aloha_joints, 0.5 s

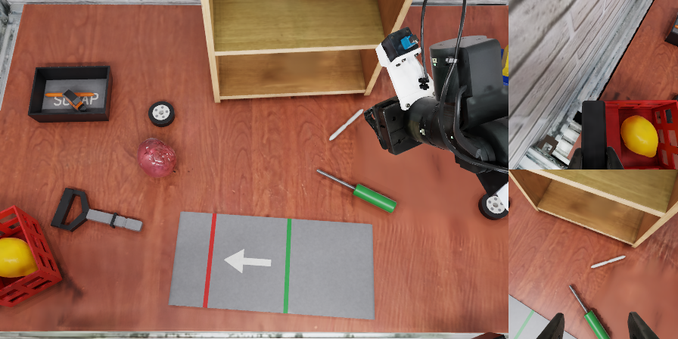R joints 18 81 78 -47 -4 -5, 360 -173 250, 58 27 -77, 42 -91 0, 50. L joints 78 54 53 -58 31 39, 132 506 215, 59 34 -73, 50 -86 1, 18. Camera 22 22 855, 37 0 -93, 0 -100 0
[1.367, 0.942, 0.932, -1.008, 0.538, 0.673, 0.19, 0.320, 1.413, 1.357, -0.815, -0.067, -0.089, 0.53]

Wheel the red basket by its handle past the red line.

[1.373, 0.948, 0.933, -1.013, 0.541, 0.678, 0.47, 0.320, 1.413, 1.357, -0.815, -0.067, -0.089, 0.54]
